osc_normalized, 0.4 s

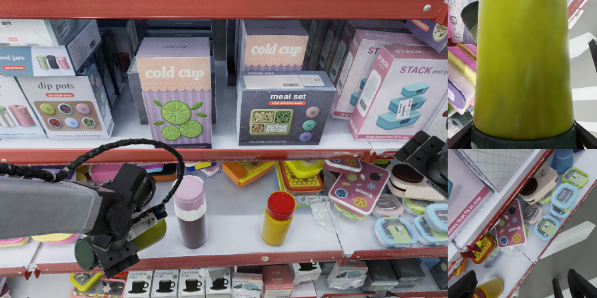R 268 -414 360, 57 -37 -74, -73 -64 -25, 93. L 213 229 207, 30 35 -89, -75 -49 -45, 89. Camera -86 3 757, 73 -3 -68, -3 -100 1

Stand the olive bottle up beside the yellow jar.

[0.000, 0.000, 0.000, 0.000, 0.000, 0.000, -1.00, -0.115, -0.159, 0.220, 0.222, 0.125, -0.309, -0.47]
